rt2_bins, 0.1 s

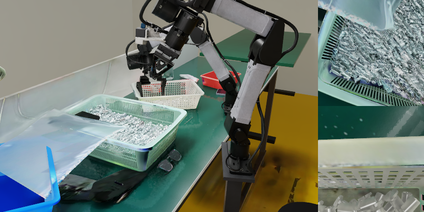R 366 -150 74, -19 51 -84, 95 32 -2, 92. L 273 270 320, 49 -1 -87, 0 -100 1, 92. Camera 127 1165 586, 14 -91 -39, -99 -16 0

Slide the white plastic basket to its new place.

0 129 135 127 128 128 128 0 128 128 128 128 128 128 0
